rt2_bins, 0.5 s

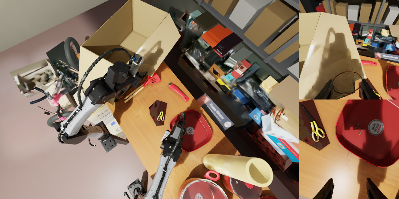R 357 -46 164, 32 13 -94, 42 -91 2, 54. L 388 292 421, 86 21 -46, 23 -97 -1, 47. Camera 207 -24 1032, 19 27 -94, 81 -58 0

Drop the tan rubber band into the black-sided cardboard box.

0 137 153 113 127 131 140 109 134 170 127 128 126 145 138
